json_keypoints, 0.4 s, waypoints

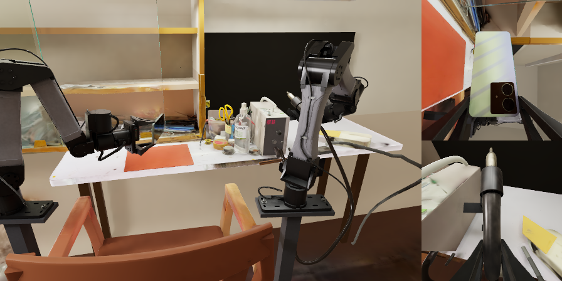R 372 -580 143, 82 28 -50, 35 -93 5, 27. L 257 45 133, 61 -78 -8, 6 -6 100, 78. Camera -628 -134 475, 92 -3 -39, -4 -100 0
{"right": {"points": [273.2, -613.4, 202.3, 363.5, -558.0, 141.3, 379.9, -601.7, 143.8]}, "left": {"points": [183.7, 139.2, 142.9, 260.4, 42.2, 181.9, 254.3, 47.9, 83.8]}}

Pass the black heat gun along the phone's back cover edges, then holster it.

{"right": {"points": [273.4, -614.1, 202.2, 368.1, -570.6, 141.9, 375.3, -589.2, 143.1]}, "left": {"points": [184.1, 137.6, 153.8, 259.1, 43.2, 179.9, 257.3, 43.3, 122.5]}}
